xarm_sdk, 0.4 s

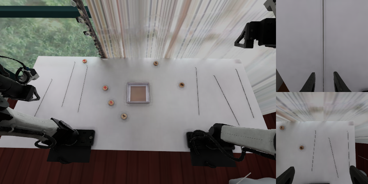R 278 -356 306, 47 -1 -89, -1 -100 0, 94. L 172 515 55, 4 0 -100, -10 -99 0, 32. Camera -38 2 614, 41 2 -91, 2 -100 -1
right.set_servo_cartesian([277.5, -355.6, 305.7, 179.8, -27.7, -0.6])
right.set_gripper_position(850)
left.set_servo_cartesian([172.0, 514.5, 55.1, -179.9, -2.2, -6.0])
left.set_gripper_position(289)

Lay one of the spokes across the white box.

left.set_servo_cartesian([167.6, 517.6, 26.0, -179.8, 0.0, -7.1])
left.set_gripper_position(285)
